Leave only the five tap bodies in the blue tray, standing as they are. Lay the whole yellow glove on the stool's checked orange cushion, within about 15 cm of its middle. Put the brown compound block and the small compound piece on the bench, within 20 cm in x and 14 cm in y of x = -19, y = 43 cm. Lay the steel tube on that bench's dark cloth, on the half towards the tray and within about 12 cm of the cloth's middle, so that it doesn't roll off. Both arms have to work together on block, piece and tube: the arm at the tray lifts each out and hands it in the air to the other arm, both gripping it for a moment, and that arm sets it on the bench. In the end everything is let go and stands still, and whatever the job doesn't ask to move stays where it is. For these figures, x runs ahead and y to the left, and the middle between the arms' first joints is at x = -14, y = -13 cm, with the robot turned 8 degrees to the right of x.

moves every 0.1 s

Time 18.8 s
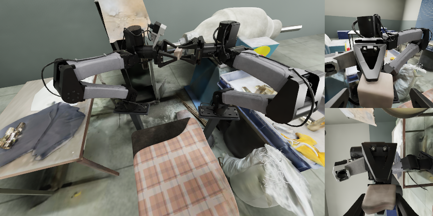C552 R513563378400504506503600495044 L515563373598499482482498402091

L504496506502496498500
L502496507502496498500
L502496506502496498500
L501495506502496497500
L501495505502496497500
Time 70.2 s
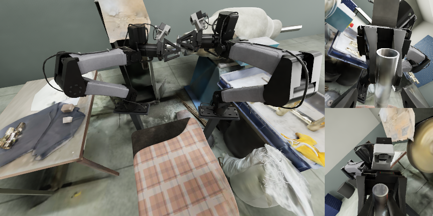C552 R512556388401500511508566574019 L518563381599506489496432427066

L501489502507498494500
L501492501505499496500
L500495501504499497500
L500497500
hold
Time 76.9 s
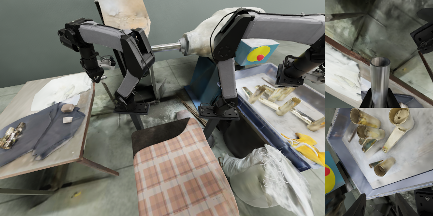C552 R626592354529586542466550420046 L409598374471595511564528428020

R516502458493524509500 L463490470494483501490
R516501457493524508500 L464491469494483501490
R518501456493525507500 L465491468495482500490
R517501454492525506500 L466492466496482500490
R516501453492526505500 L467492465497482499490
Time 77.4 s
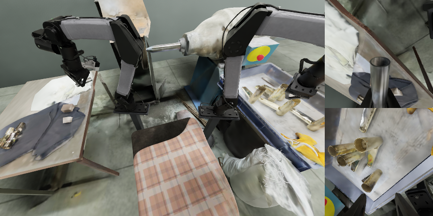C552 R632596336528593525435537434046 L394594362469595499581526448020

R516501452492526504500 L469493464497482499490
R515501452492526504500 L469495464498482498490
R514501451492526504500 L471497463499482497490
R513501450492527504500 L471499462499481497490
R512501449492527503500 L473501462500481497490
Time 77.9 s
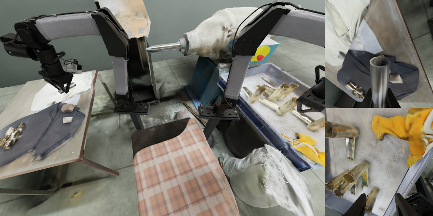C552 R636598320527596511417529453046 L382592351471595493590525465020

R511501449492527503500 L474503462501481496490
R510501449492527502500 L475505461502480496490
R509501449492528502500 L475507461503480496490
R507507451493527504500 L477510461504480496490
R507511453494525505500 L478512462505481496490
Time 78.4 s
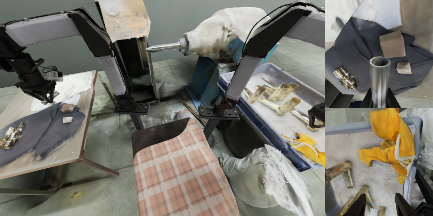C552 R639602301522598496404521483046 L370593334476596488597523489020

R505518463496520506500 L479515464506481496490
R503521471498515507500 L479517466507481496490
R502518481499510506500 L481521469508482495490
R502514487499507505500 L484523474509484494490
R502507490499505503500 L491521482508487494490
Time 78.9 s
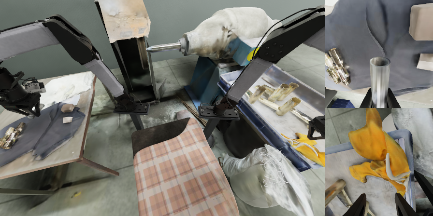C552 R639611293513599495401513497046 L361598321480597489597521510020

R502504492499503503500 L495521488508490494490
R501503493499502503500 L499521493507492494490
R501502494499502502500 L500521494507492493490
R501500494498502502500 L501520496507493493490
R501499494498502502500 L502519498506494493490
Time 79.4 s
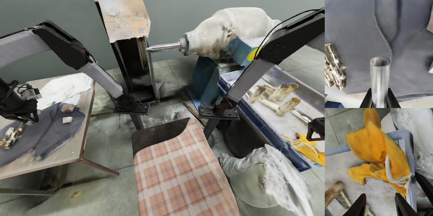C552 R639613293511599495401511497046 L358603317483598491597518517020

R501499494498502502500 L504518500506495493490
R501499494 L505518500506496493490
R501499495 L505519500506496493490
R500499496 L506518500506496493490
R500499498 L506517501506496493490
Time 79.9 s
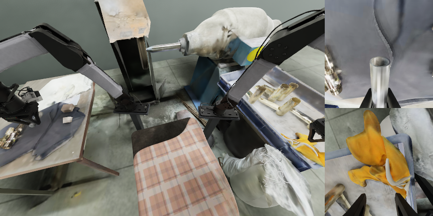C552 R640612292510599494401510498046 L358606317486599493597515518020

L506514501505496493490
L506513502505496494490
L506511502505497494490
L507511502505497494490
L507511502505497494490
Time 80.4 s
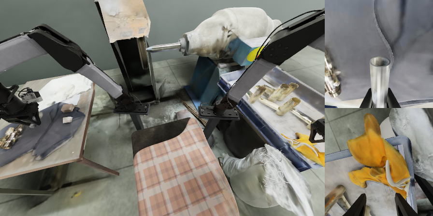C552 R640612291510599493401510499046 L358606317487599493597514518020

L507511502505497494490
L508510502504497494490
L507506503503498496490
L506501503502499497490
L504500502
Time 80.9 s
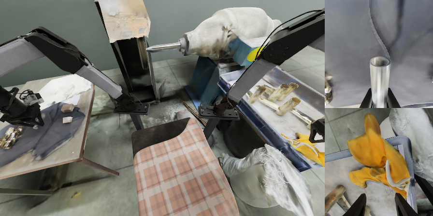C552 R640612291510599493401510499046 L359609317491600496597510521020

L502499501
hold
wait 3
R499503501 L500504500
R499506501502500501500 L500506500500500499490
R499514502504500503500 L500512499501500497490
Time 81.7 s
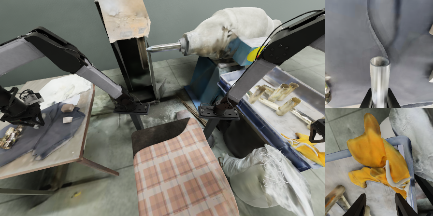C552 R640612291510599493400510499046 L360609318492600497597508522020

R500521503505499505500 L500518499502500496490
R500517503504499504500 L500516499502500496490
R500515503504499504500 L500512499501500497490
R500512502503500503500 L500508499
R500513502503500503500 L500507500501500498490
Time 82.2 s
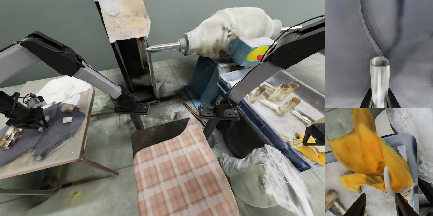C552 R639620291503600499400503500046 L360614318497600499598503522020

R500509501502500502500 L500506500
R500507501502500501500 L500507500
R501507501502500501500 L500504500
R501509501502500502500 L500503500
R501509501502500502500 L500504500
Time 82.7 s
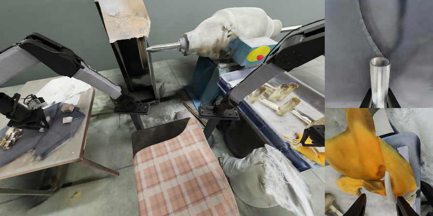C552 R639622291500600501400500500046 L360616317499600500598501522020

R500510501502500502500 L500504500
R500511501502500502500 L500504500
R500511501 L500504500
R500510501 L500504500
R500510501502500501460 L500504500500500499520
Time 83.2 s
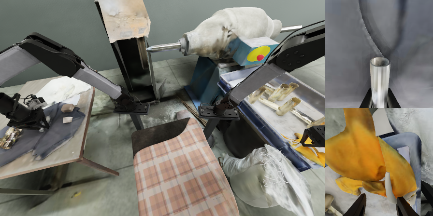C552 R639623291500600501400500500046 L360616317499600500598501522020

R500510501502500501460 L500504500500500499520
R503510501502500499476 L500504500500500499517
R501511502502499501495 L502504500
R501510502 L502504500
R500510502 L501503500
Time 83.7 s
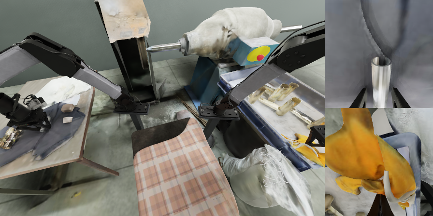C552 R639622291499600501400499500002 L359616317498600500598502522038

R500510502 L501503500
R500510502 L501503500
R500510502 L501503500
R500510502 L501503500
R500510501 L501503500
R500510502 L501503500
R500510502 L501503500
R500510502 L501503500
R500510502 L501503500
R500510501 L501503500
R500507501501500500500 L501500500500500500500
R501504501500500499500 L501496500499500501500
R502494500498500496500 L501487500498500503500
R503485499496500494500 L501478500497500506500
R504471498493500490500 L504464502495500509500
R505457498490500486500 L508451503493500513500
R504447498488500483500 L513440506492500515500
R502444499488500483500 L515434507491500517500
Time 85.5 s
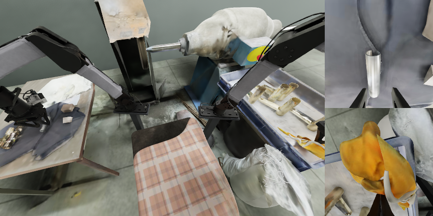C552 R640614290507600495400507499002 L362610318494600498597506522038

R500451501489500485500 L519439509491500517500
R499458503491499487500 L524446512492500515500
R499465503493499489500 L524455512493500513500
R498470503494499491500 L520458510493500513500
R498477503495499493500 L515466508494500511500
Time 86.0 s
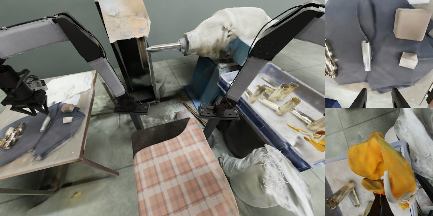C552 R641600290520597485402520498002 L370594322480598491595521521038

R499481503496499494500 L511472506495500509500
R499483503497499494500 L509476505496500508500
R499484503497499494500 L508478504496500507500
R499484503497499495499 L509478505496500508500
R499485504497499495499 L508477505496500508500
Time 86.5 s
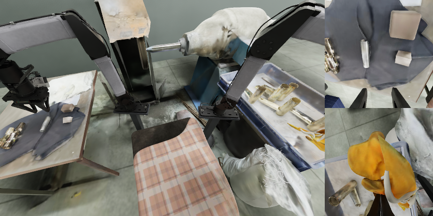C552 R640599290521596484402521498002 L373592324478597490595524521038

R499486503497499495499 L507479504496500508500
R499486503497499495499 L504480503496500507500
R499487503497499495499 L503482502496500506500
R499489502498499496499 L502482502496500507500
R500496502 L503482501496500506500
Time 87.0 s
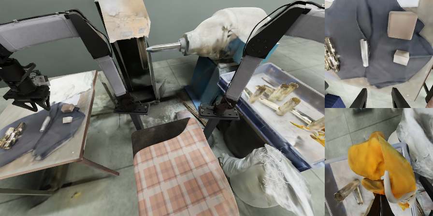C552 R640595291525595480403525497002 L374590324476596489594526521038

R501502501 L502483501497500506500
R502504501 L501488500497500504500
R502502500 L499494499
R502501500 L498498498
R502501499 L499499498
R502501499 L499499498
R502501499
R502501499 L500499498
L500499498
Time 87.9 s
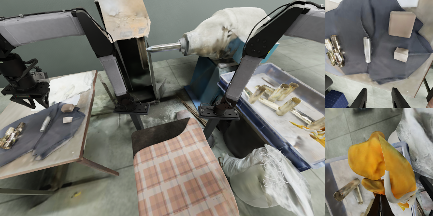C552 R640595291525595481403525497002 L375587324472595487593530521038

hold
hold
hold
hold
hold
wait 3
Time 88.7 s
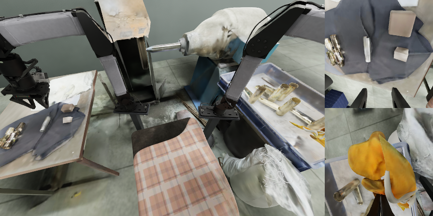C552 R640595291525595481403525497002 L375587324472595487593530521038

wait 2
R500497500499500499499
R500493500
R501482512496497496499
R502470524493493494499
R500464535492489493499
R496462541492488493499
R490470540493489496499
R486480542495488500499
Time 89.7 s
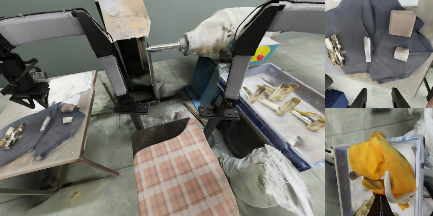C552 R644584303538590478408534481002 L375587324472595486593530521038

R482486542495488502499
R480487540494488502499
R477487539494488501499
R476488539494488500499
R476490537494488500499
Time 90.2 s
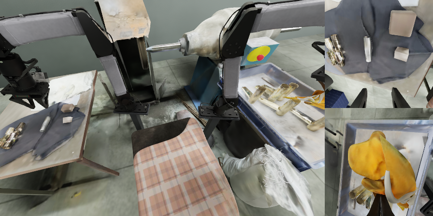C552 R641578324545588484416536459002 L375587324472595486593530521038

R474492537495488501499
R473493535495488500499
R472495534496488500499
R470497533497489500499
R469497531497489500499
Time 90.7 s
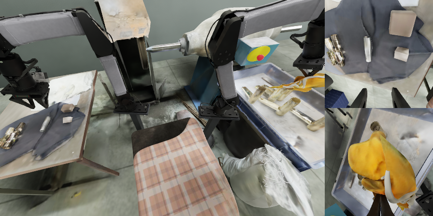C552 R636575340550586492429536440002 L375587324472595486593530521038

R468499530498489500499
R467500528498488500499
R466502527499488500499
R465503526499488500499
R464505524500487500499
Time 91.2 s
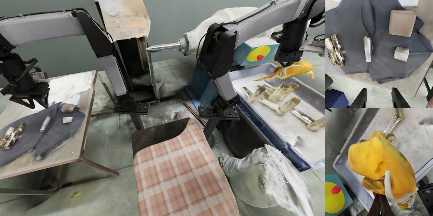C552 R624575359552585508450538422002 L375587324472595486593530521038

R464506521500487500499
R463507519501487501499
R463508518501487501499
R463509516501486502499
R462510514501486503499
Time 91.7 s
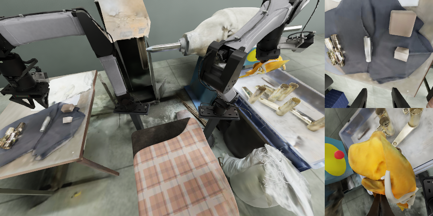C552 R611577372546585525473540413002 L375587324472595486593530521038

R462510512501485503499
R462511510501485504499
R462512508501485504499
R461512507501484505499
R460512505501483505499
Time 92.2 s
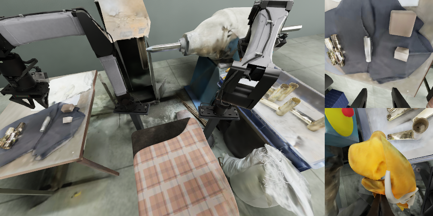C552 R594580381532586541500543410002 L375587324472595486593530521038

R461513502500484506499
R461513500500484507499
R460513498499483507499
R459512496499483508499
R458513495498482508499
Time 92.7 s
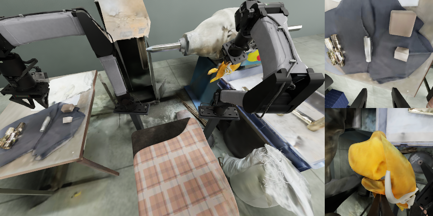C552 R574585385508588547530543415002 L375587324472595486593530521038

R459512492497483509499
R459512490497483509499
R460511488496483508499
R459511487496483508499
R460509486496484508499
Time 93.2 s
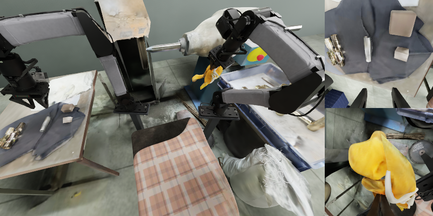C552 R556590381486590541553541426002 L375587324472595486593530521038

R461509485495484507499
R462509483494485506499
R462509482493485506499
R464509479493485505499
R465509477493486505499
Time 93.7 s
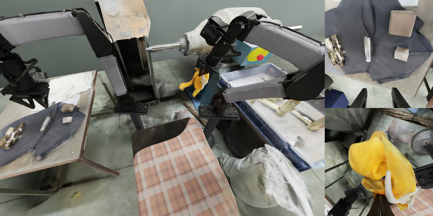C552 R541593374472592528570539440002 L375587324472595486593530521038

R466509473494485504499
R468508471494486504499
R470507470493486503499
R471507469493487503499
R473507467493487502499
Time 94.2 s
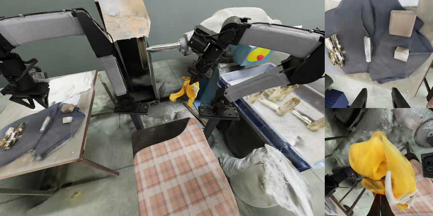C552 R527597362465593513584537460002 L375587324472595486593530521038

R475507464494487502499
R477507463494487502499
R479507462494488502499
R481507462494488501499
R483506461494488501499
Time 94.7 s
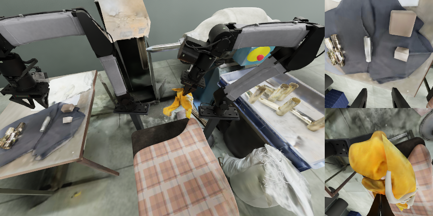C552 R517600346464593497591535480002 L375587324472595486593530521038

R485506459495488501499
R486505458495488502499
R487504458495488502499
R489504459495489502499
R490505459495489501499
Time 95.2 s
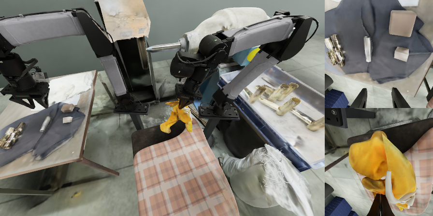C552 R512603329467593485594534501002 L375587324472595486593530521038

R491504457495489502499
R491503457495489502499
R492502456495489503499
R493500455495489503499
R493499454494489504499
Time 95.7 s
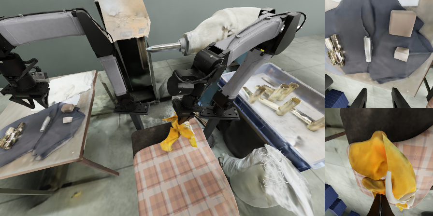C552 R510608311471593476592533520002 L375587324472595486593530521038

R493497453494489505499
R492495453494489506499
R492493452493489506499
R492493451493489506499
R493493450493488507499
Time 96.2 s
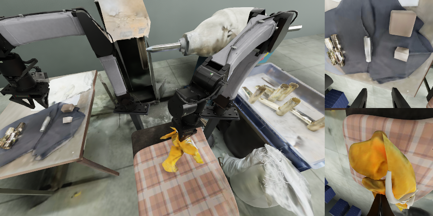C552 R510612292475591467585537538002 L375587324472595486593530521038

R493498452493489507499
R493502453493489507499
R492511460494491507499
R492519465494492507499
R493525475495494506499
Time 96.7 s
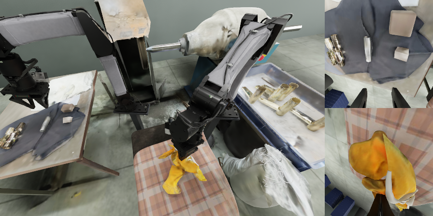C552 R509619277475588460577543547002 L375587324472595486593530521038

R497529484496496504499
R498523489496497503499
R498517491496498503499
R498513493497499503499
R500513495497499502499
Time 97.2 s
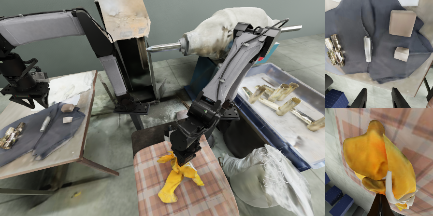C552 R509628275475587458576545548002 L375587324472595486593530521038

R501512496
R501510497
R501509497
R501509497
R502509498
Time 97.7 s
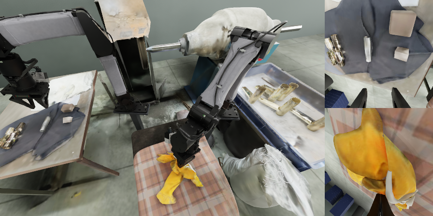C552 R508632274474587457575546547002 L375587324472595486593530521038

R502509498
R502508498
R502505498
R502503499
R503502499
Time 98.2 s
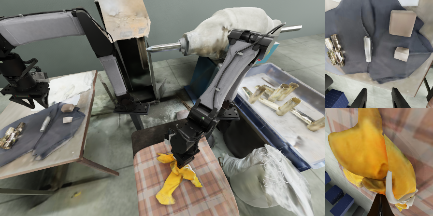C552 R508634274473586457575547547002 L375587324472595486593530521038

R503502499
R503502500
R503502500
R503502500
R503501500
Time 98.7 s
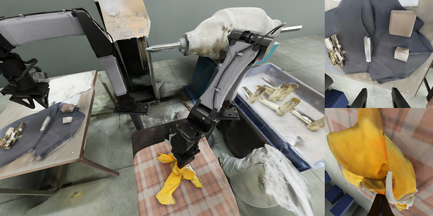C552 R509635274474586457575547547002 L375587324472595486593530521038

hold
hold
hold
hold
R500500500500500501540
R500499500500500501540
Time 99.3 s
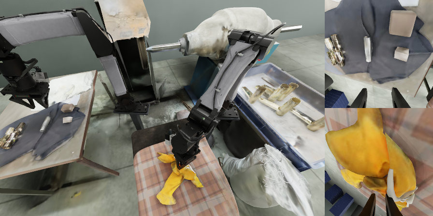C552 R509635274474586456575546548029 L375587324472595486593530521038

R499499500500500501533
R498499500500500501510
R498499500500500501505
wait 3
R500496501
R500493501
R501484503
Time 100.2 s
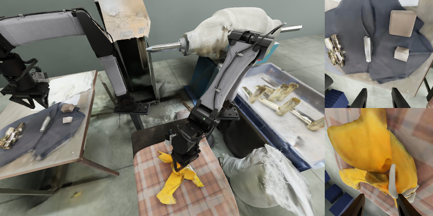C552 R509635274474586456574547548050 L375587324472595486593530521038

R502475505
R504462507
R504453507
R504450508
R506452510
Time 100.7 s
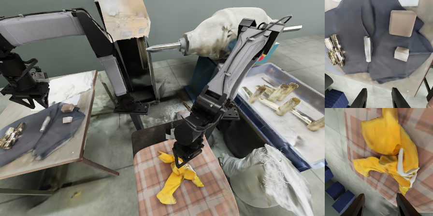C552 R510621275472584454573550547050 L375587324472595486593530521038

R508459512503500497500
R508464513503501497500
R507470513503501497500
R506474512503501497500
R504479510502501498500
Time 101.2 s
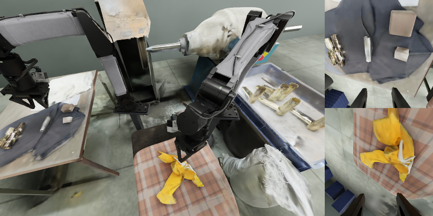C552 R512610277474586456573548549050 L375587324472595486593530521038

R503483508
R502487507
R500488506
R499487504
R498487503
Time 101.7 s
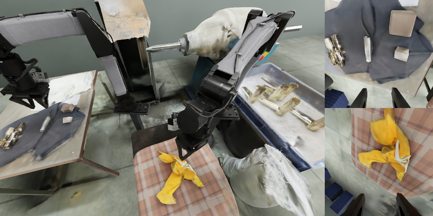C552 R513610278475587457574546549050 L375587324472595486593530521038

R498486502
R498488502
R500494502
R501499502
hold
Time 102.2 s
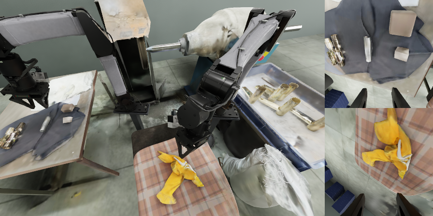C552 R513606279474586456574547548050 L375587324472595486593530521038

hold
hold
hold
hold
hold
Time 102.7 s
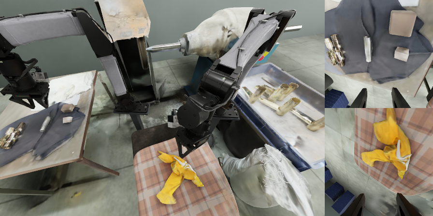C552 R513606279474586457574547548050 L375587324472595486593530521038

hold
hold
hold
hold
hold
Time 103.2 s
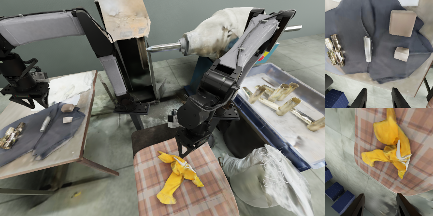C552 R513606279474586457574547548050 L375587324472595486593530521038

hold
hold
hold
